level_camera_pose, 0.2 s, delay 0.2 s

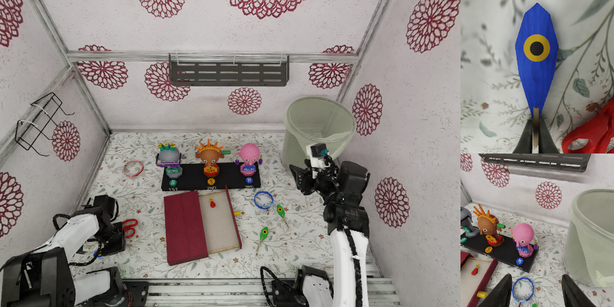R 223 577 434, -37 32 87, 92 -1 39, 52. L -393 873 283, 1 100 0, -28 0 96, 5. Camera 887, 1 77 64, 100 -1 0
R556644358463532587592499539052 L402718321501600500472500596005

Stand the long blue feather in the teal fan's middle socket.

L402699323491599505479494598000
